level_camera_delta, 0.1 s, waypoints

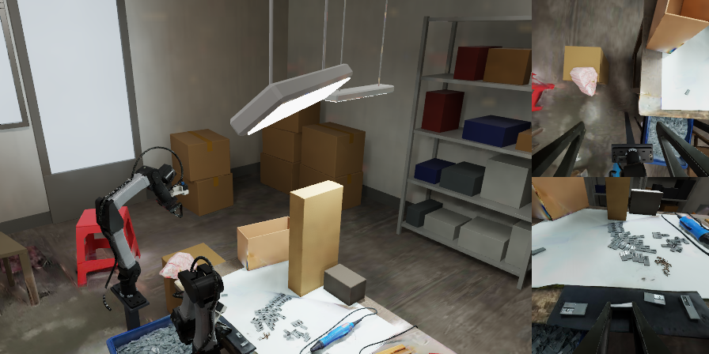R -147 1061 1213, 71 40 59, 66 -6 -75, 27. L -417 793 1673, 34 89 30, 65 1 -76, 93. Camera 1089, 0 35 94, 100 0 0

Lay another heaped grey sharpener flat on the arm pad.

R498497508510502499496 L500500500
